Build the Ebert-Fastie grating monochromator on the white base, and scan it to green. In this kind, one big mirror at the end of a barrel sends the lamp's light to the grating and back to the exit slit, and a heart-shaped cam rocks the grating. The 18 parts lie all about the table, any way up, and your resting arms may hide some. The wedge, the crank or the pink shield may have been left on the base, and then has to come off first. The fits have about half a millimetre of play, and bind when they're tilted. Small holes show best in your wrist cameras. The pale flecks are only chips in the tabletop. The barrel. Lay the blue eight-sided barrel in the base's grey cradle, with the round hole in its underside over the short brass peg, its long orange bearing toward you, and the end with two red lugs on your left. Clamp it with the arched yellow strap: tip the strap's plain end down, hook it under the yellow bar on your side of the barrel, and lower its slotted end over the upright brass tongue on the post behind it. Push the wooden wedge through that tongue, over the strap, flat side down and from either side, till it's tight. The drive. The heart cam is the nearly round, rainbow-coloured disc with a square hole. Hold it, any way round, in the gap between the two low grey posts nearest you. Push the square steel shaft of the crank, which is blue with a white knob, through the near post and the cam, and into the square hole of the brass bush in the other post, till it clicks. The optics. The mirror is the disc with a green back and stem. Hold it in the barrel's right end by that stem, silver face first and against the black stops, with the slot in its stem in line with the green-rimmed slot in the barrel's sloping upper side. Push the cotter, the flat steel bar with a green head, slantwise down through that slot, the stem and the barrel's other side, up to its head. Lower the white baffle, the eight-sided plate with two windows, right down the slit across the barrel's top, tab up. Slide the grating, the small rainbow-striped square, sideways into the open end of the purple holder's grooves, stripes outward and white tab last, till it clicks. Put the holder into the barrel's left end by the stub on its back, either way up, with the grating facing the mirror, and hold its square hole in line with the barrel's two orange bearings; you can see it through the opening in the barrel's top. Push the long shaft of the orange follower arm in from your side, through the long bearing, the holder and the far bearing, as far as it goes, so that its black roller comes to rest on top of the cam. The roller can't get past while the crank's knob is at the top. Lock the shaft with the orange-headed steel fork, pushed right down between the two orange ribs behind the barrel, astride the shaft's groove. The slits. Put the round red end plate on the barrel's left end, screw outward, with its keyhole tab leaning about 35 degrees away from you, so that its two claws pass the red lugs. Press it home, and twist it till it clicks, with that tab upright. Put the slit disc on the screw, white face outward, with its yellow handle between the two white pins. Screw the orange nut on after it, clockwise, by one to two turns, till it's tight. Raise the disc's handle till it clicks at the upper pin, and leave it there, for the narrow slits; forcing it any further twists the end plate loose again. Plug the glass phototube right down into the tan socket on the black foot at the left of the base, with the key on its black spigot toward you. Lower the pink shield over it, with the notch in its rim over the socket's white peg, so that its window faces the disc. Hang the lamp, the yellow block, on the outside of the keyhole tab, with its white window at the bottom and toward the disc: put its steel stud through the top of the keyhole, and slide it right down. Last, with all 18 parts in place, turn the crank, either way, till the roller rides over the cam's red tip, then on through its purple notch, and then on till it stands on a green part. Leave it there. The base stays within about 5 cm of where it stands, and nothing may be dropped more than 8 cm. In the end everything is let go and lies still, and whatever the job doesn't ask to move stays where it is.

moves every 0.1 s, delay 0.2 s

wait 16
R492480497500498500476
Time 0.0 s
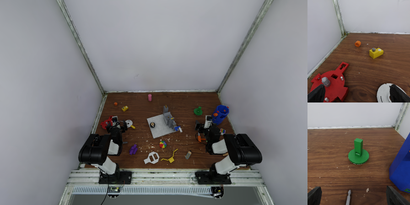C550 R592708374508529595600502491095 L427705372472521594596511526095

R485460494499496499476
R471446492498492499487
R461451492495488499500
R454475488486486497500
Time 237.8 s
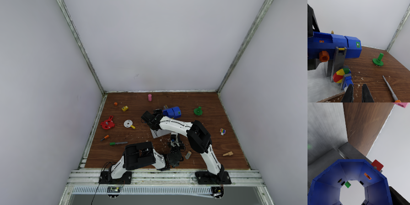C550 R516700382532554578475425562093 L539695343521500598594474480015

R501504498497499502500
R501504497497499502500
R500503497497499501500
R500501497497499501500
R500501497497499501500
R500501497497499501500
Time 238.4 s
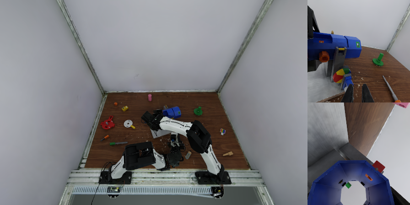C550 R516701382532554578475425561093 L539695343521500598594474480015

R500501497497499501500
R500501497497499501500
R500501497497499501500
R499501497497499501500
R500500497
R501499498
R500498498
R500498498
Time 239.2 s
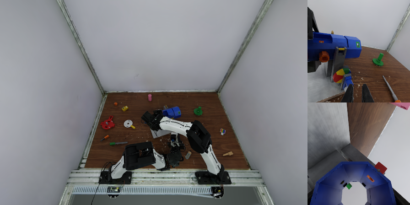C550 R515702382531555577475426563093 L539695343521500598594474480015

R500497498
R492496494 L500500500500500500514
R484494490 L500500500500500500514
R476493487 L500500500500500500507
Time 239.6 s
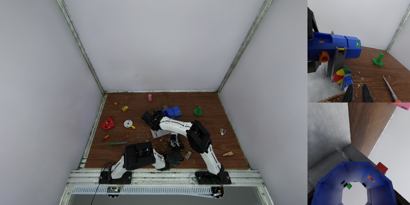C550 R516702382531555577475426563093 L539695343521500598594474480018

R471493483
R468490481500496501500
R467485481499493502500
R477485487500494502500
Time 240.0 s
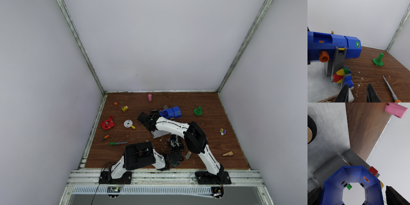C550 R508701379529556577475426563093 L539695343521500598594474480028

R476478489500493505500
R475474490499492506500
R479476492499493506500
R476460490500492512500 L506478493500502504500
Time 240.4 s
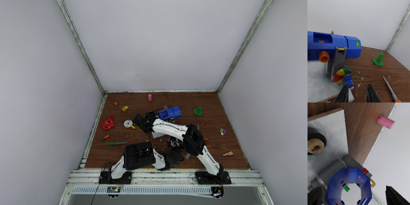C550 R500697375523557579474425561093 L539695343521500598594474480028

R477449488500492516500 L512456487501504507500
R481428489501493523500 L518440484501507513500
R486431491503495521500 L516447487501506509500
R493422491503496524500 L516456487501508516500
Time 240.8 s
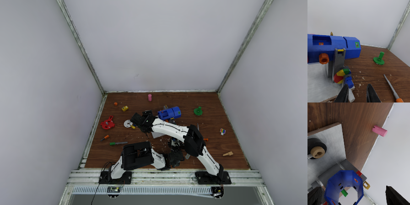C550 R494692374514560579476425561093 L540691342522502598595479479028

R499429491502497523500 L514477490500509522500
R503433492501498523500 L514481490500511524500
R508434493501500523500 L513477490501511521500
R506447495501500519500 L509480491501509514500
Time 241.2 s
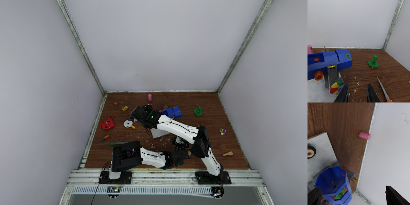C550 R491674372500559580488420559093 L544678340527504596596490473028

R511448496501502519500 L508483491501509514500
R515448496501502520500 L507485491500509514500
R519442496501503522500 L508482491500510515500
R516446495502502520500 L506480493500508510500
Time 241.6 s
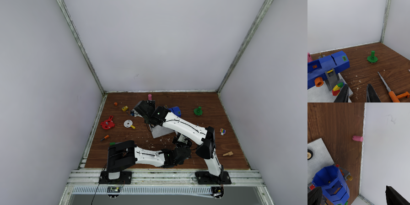C550 R492663371491559580500419559093 L546676338534510594594506466028

R519444495502502520500 L505482493500508510500
R521446494502502521500 L503485493500509511500
R524444494501503522500 L503485493500510513500
R521450494501503519500 L502483494500508509500
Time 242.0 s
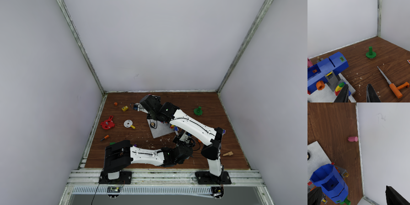C550 R497652371486557581513420559093 L548675337539516591589518459028

R523450492501503520500 L502483493500508509500
R526452491501503520500 L501485493500509510500
R532450490501504521500 L500487493500510512500
R527456491501503518500 L499485495500508509500
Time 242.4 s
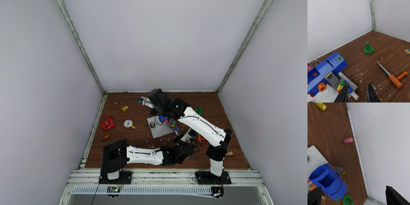C550 R503642371481555582526423558093 L549675335543522587583529452028

R528458490501503518500 L498486496500508509500
R529460489501503519500 L498487496499508509500
R534457488500504520500 L497489495499509511500
R529462489501503518500 L498487495499508508500
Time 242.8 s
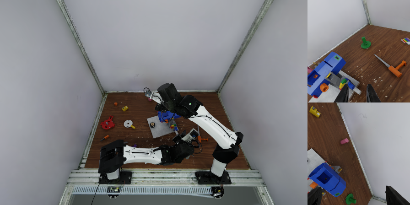C550 R511632370477552582539427556093 L549676334547530583574538445028

R530463487501503518500 L496488495499508508500
R531465485501503518500 L495490494498509509500
R537465484500504519500 L494491494498510510500
R531470486500504516500 L495488495499508507500
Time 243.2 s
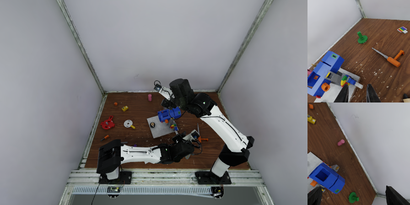C550 R520624368475549584551433554093 L548678333549538579564546438028

R531472484500504516500 L495490494498508507500
R532475483500504516500 L494492493498509508500
R538473481500505518500 L493493492497510509500
R532475483501504516500 L494490494498508506500
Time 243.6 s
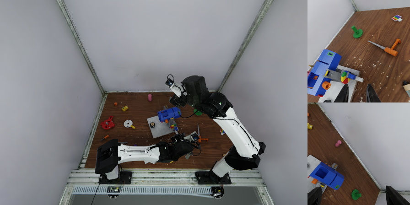C550 R530617366474546585562441551093 L546680331549546574554550432028

R532476480501504516500 L493491493498508506500
R532482480499504515500 L492493492497509507500
R537485479498505516500 L490495491496510509500
R529486482499504514500 L492492493497508506500
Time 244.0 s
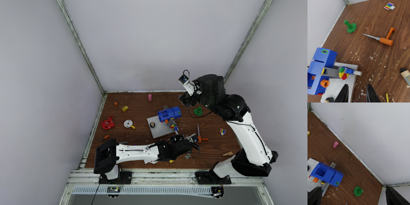C550 R541611362474543587572449547093 L544683329549555568542553427028

R529489478499504514500 L491493492497508506500
R530492476499504514500 L490496491496509507500
R535495474498506515500 L488498490495510508500
R527492478500505513500 L491495492496508506500
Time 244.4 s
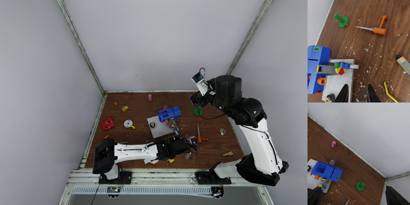C550 R552609358477543587581458542093 L541687327547563561530553421028

R525495476500505513500 L490496490495508506500
R526501476498506513500 L488497488495509507500
R531507475497507513500 L485500487494510508500
R532511474496509513500 L483501486492511509500
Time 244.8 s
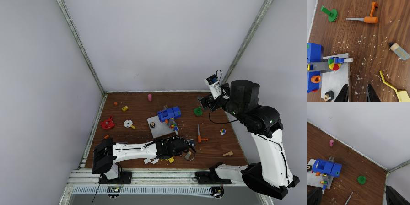C550 R563610352481543588588467535093 L537691325544572554519551416028

R528516473496508512500 L481504485491511509500
R524519475496507512500 L480506484491511510500
R521524479495507511500 L479507482490511510500
R517527482495507510500 L477508480489511510500
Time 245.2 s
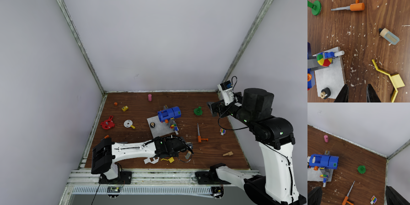C550 R576616346489547588594477524093 L532695322539581544506545411028

R513527484495505509500 L476509480489511510500
R511530487495504508500 L474510479488511510500
R511532491495504507500 L472512478487510510500
R508533492496503507500 L470514477487510510500
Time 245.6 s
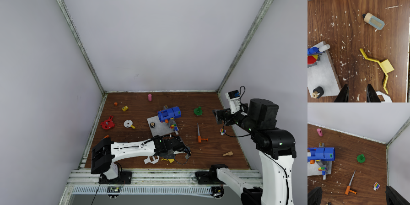C550 R585626340496553585598485514093 L526699318533589532493536407028

R506531495497501506500 L470516476486510510500
R505530498499500505500 L470516475486509510500
R504529501500499504500 L470516475485509510500
R500515502503497502500 L478510480489507507500
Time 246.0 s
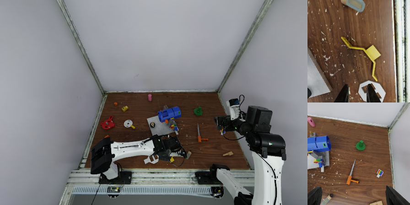C550 R590641337500563577600493506093 L519704313525595518483522404028

R499514504504496502500 L487512487493505504500
R499517506504495501500 L495515492496503501500
R501526505503495502500 L498520495497502500500
R499519505504495501500 L501517496
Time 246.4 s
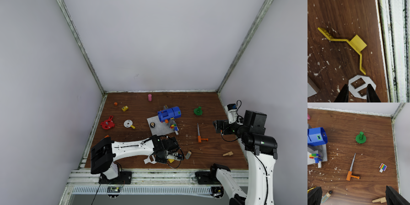C550 R593652337499568573600496505093 L513709309518598508477512403028

R497512507506494501500 L503511498
R495507508508492500500 L503504498
R495507508507492500500 L502501498
R496506507507493500500 L500501498
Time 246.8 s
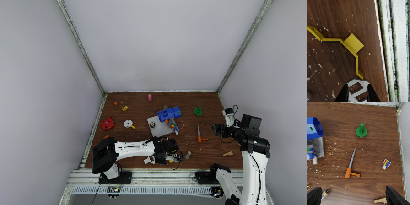C550 R594663338497571570600499506093 L513713308518598506476511403028

R495502507507494500500 L499502497
R495500506507494500500 L499502497
R495498506507495500500 L499502497
R496498505507495500500 L498502497
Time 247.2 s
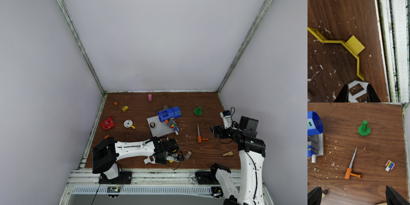C550 R594669339493571570599499510093 L514713308519598507476511403028

R496498505507495500500 L498502497
R496498504506496500500 L498502497
R495496504506496500500 L498502497
R495493504506496500500 L498502497
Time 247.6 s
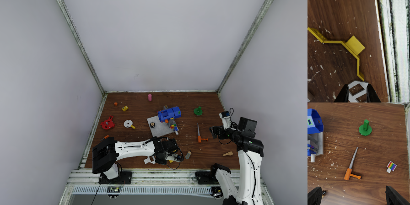C550 R594672339492571570599500512093 L514713308519598507476511403028

R495492503506497500500 L498502497
R495491503506497500500 L498502497
R495492502506497500500 L498501498
R496492502506497500500
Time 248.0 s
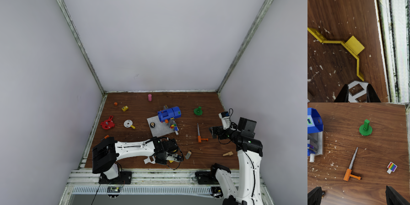C550 R594672340491570570599499513093 L514713308519598506476511403028

R496492502506497500500
R495492502505497500500
R495492502505497500500
R496492502505498500500
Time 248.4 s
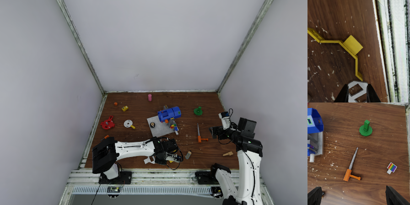C550 R594672340491570571599499513093 L513714308519598505475510404028

R496492502505498500500
R496492502505498500500
R497492502505498500500
R497492502505498500500
R497492502505498500500
R496492502505498500500
R496492502505498500500
R496493502505498501500
R497494501504498501500
R497495501503498501500
R496495501503498501500
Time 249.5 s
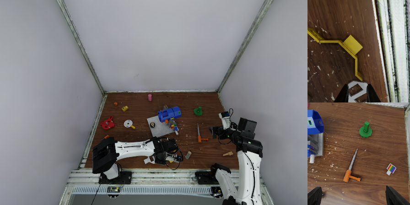C550 R594672340491569572599499514093 L513714308518598505475510404028

R497495501503498500500
R497495501503498500500
R497495501503498500500
R497495501503498500500
R497495501503499501500
R497495501503499500500
R498496501
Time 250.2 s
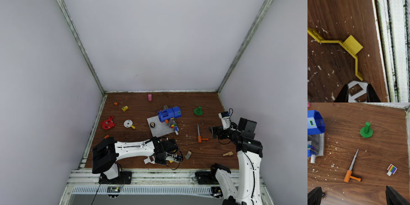C550 R594671340490569572599499514093 L513714308519598505475510404028

R499498501
hold
hold
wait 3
L502508501
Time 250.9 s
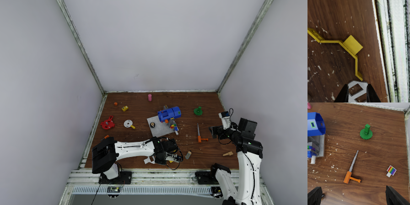C550 R593671340490567573599498515093 L513714308519598505475510404028

L504516502
L507522503
L509525504
L508522504
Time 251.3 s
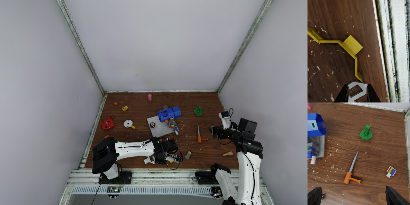C550 R593670340490567574599498515093 L513715308519598505475510404028

L507519503
L506516502
L506517502
L505517501
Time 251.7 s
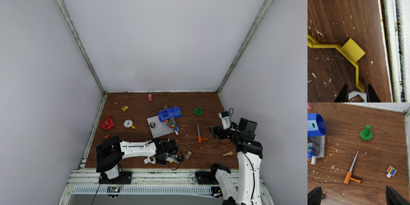C550 R593670340490567574599498515093 L515720309519598505476510404028

L504515501
L503515501
L503515500
L503515500
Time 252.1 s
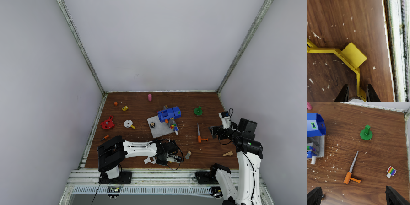C550 R593670340490567574599498515093 L516723309520598506476510404028

L502513500
L502510500
L501509500
L501508500
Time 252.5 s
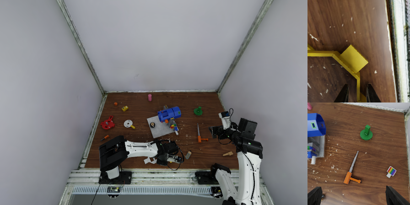C550 R593670340490567574599498515093 L516725309520598506476511404028

L500508499
L500509499
L500509499
L500509499
L500509499
L500509499
L499507499
L500503500
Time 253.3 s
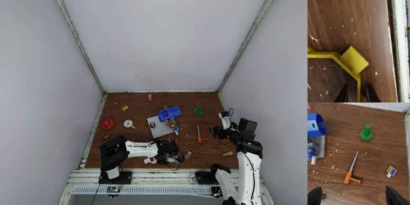C550 R593670340490567574599498515093 L516725309520598506476510404028

hold
L501500500500500500472
L501500500500500500472
L500500500500500500490
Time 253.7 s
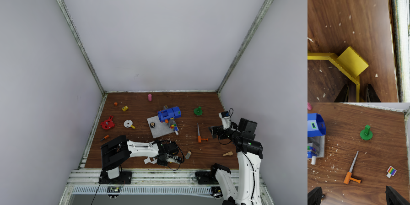C550 R593670340490567574599498515093 L516727309519598505476510404019

hold
hold
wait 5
R491487502502498504460 L500494500
R482475505504497507460 L501488500
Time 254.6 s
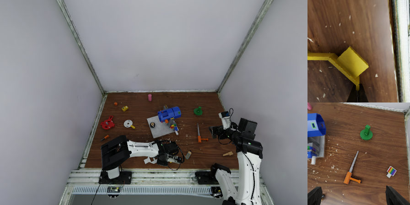C550 R593670340490567574599498515093 L516727309519598505476510404004

R476464507505495510460 L501483500
R470460510506494512471 L501477500
R467464511505494514480 L502472500
R464468511504494515494 L503469500
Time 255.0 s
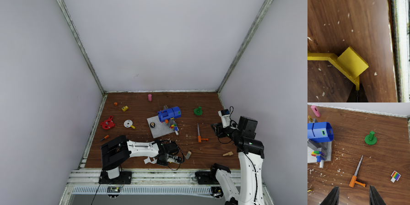C550 R589664342484563576598503518038 L516726309517598505475509403004

R458463511505493518500 L493460501500493498497
R452456512506492520500 L481453501499485498497
R447453510505491523500 L474450503498478497497
R446452508504491524500 L472452505498474496497
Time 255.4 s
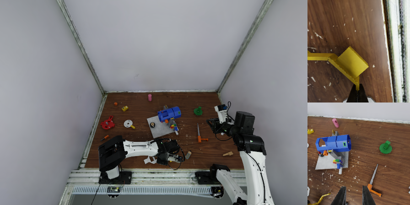C550 R576655344468557576595517528025 L515719309518598505477509403004

R447453504503491524500 L476457507498473494497
R447454500502491524500 L479460508498473493498
R450458498501491522500 L485463509499475492497
R454462498500492520500 L489465510500477491497
